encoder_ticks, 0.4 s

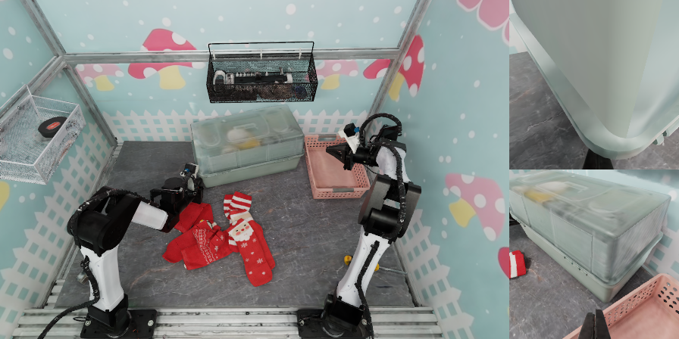R joints -24 127 109 -51 -71 -67, 504 -348 205, 49 81 -31, 85 -52 0, 0. L joints -22 116 46 49 -1 0, 470 130 67, 88 -30 -37, -33 -94 0, 0. Camera -120 -78 881, 62 0 -78, 0 -100 0
1777,3491,3288,1473,1245,1283,0,1800,3367,2569,2611,2033,2048,0

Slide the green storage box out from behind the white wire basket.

1780,3492,3286,1491,1246,1295,0,1805,3366,2564,2616,2036,2049,0
